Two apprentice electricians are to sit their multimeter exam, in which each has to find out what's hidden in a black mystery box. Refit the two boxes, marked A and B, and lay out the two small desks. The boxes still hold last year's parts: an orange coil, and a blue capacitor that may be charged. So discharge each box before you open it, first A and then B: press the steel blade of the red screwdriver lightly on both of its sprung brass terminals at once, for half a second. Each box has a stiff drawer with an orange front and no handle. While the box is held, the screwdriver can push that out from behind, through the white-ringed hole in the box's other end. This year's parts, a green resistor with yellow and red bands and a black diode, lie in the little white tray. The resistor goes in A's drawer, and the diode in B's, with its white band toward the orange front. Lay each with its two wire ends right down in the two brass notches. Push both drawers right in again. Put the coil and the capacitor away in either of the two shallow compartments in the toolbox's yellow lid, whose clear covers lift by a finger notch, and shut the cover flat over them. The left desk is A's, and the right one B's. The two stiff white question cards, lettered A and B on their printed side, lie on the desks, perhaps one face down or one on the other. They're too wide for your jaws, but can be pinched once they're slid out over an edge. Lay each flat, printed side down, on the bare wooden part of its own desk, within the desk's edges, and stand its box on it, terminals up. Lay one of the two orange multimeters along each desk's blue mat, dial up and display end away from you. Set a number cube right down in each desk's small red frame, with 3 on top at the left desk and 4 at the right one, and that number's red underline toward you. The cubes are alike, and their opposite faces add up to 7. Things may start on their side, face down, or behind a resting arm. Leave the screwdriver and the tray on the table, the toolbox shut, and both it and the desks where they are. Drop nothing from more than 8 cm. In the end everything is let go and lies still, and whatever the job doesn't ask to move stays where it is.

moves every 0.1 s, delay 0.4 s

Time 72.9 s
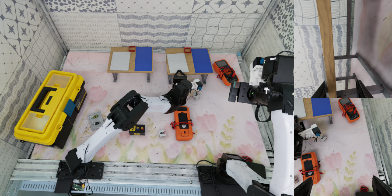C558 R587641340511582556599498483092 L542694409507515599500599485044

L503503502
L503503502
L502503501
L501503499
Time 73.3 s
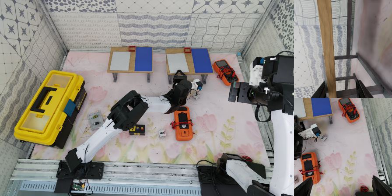C558 R587641340511582556599498483092 L542694409507515599500599485044

L501503499
L501503499
L501503499
L501503499
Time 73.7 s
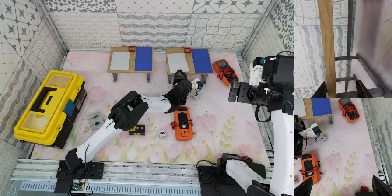C558 R587641340511582556599498483092 L543694410507515599501599485044

L500503499
L503503497
L505503495
L505502495
L503502495
L502502497
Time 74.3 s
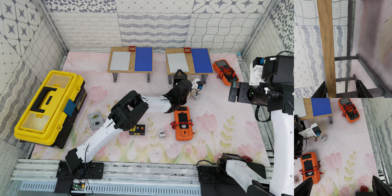C558 R587641340511582556599498483092 L543694410507515599500599485044

L501503497
L501502497
L501503497
L501503497
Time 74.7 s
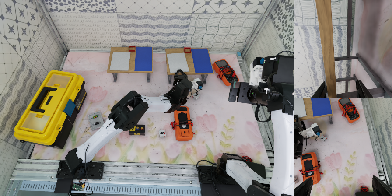C558 R587641340511582556599498483092 L543694410507515599500599485044

L501502497
L501495496500500501540
L501487496500500501540
L501475496501500499530
L503458497504500495509
L503457498505500494505
L503455499505500493500
L503455499506500492500
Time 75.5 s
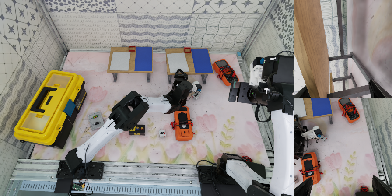C558 R587641340511582556599498483092 L542699409506520598493598480087

L503455499506500492500
L503455499506500492500
L503455499506500492500
L504456500506500492500
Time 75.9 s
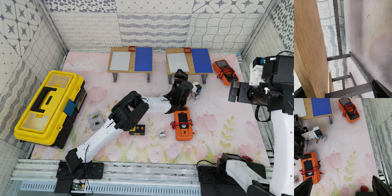C558 R587641340511582556599498483092 L542700409506521598492597479091

L503457502507500491500
L502462504506499492500
L500474504505499494500
L499488503503499496500
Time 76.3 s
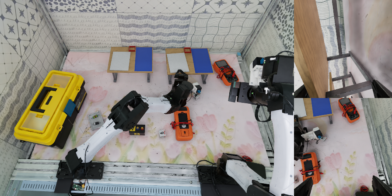C558 R587641340511582556599498483092 L543697407507521597492598479091

L499498502
L499501502
L499503502
L499503502
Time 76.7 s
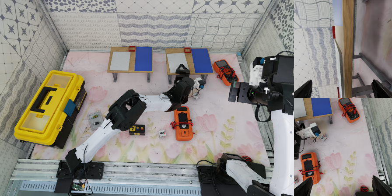C558 R587641340511582556599498483092 L543688408508517598498599484091

L499503502
L499497487
L500491472
L497472465499499499500
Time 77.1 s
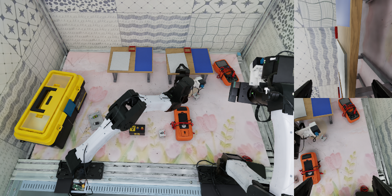C558 R587641340511582556599498483092 L543688408508516598499599484091

L496449464499499497500
R479519497497485497460 L476441470496494488500
R458537493493470493460 L453447475493488482500
R442553489490457490478 L433473472488483478500
R441554488490454488500 L425497468484481476500
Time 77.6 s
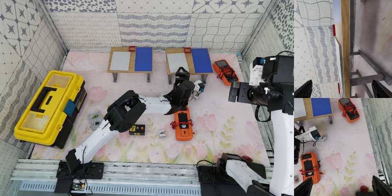C558 R587642341511582556599498484083 L543680399508517598499599483091

R444553491492454487500 L419516464481480475500
R443553492492453487500 L416521463480479474500
R442555492492452486500 L414519461481478472500
R441556493492451487500 L414516459481478471500
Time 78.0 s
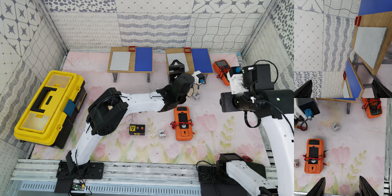C558 R569658337494588546596492528052 L526664390501524597526594477091

R441557492493451488500 L416516458481479471500
R441555492493451489500 L418517457480480471500
R442552491493453490500 L421519456480481472500
R444550490492454492500 L424521456479482473500
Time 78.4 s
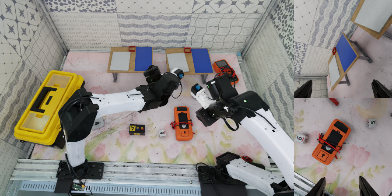C558 R552674334486594531572489569052 L503664383492539592553580471091

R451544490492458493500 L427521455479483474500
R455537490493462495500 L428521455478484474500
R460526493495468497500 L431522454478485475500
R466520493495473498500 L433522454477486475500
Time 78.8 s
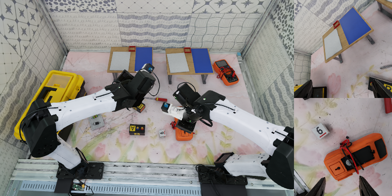C558 R534692332488598513530491595052 L477661373490554583581553475091

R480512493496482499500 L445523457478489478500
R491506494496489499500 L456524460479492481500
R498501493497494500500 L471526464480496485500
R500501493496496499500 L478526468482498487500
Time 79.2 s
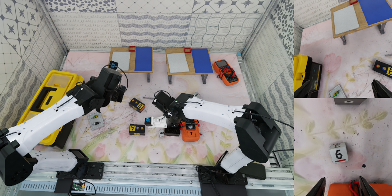C558 R522703331492600503496496600052 L451660365493567574597524488091

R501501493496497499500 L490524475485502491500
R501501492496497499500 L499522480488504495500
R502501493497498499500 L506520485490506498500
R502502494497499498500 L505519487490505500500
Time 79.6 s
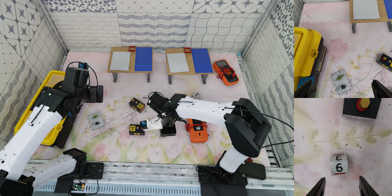C558 R519704331491600503489496599052 L436660358497576565600504500091

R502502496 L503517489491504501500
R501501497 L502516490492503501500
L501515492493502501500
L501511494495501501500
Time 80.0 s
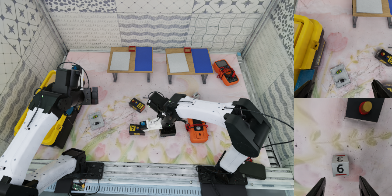C558 R519704330490600501487498599052 L434662356501578562600499500091

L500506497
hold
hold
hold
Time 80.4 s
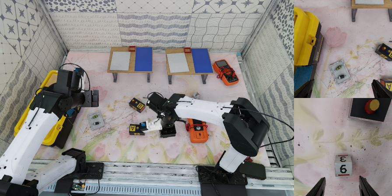C558 R519704329492600499487500599052 L435665353502582557600499497091

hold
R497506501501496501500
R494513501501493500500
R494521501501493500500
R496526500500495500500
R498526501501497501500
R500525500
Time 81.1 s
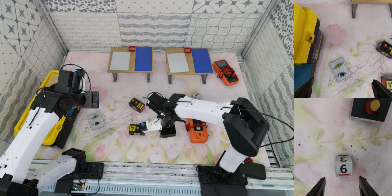C558 R519705329492600499485500599052 L435666353502583556600500497091

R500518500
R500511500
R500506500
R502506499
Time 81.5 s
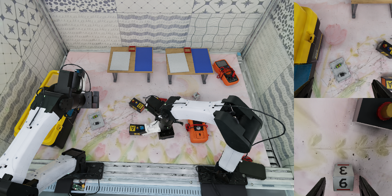C558 R517712329493600498482500598052 L435666353502583556600500497091

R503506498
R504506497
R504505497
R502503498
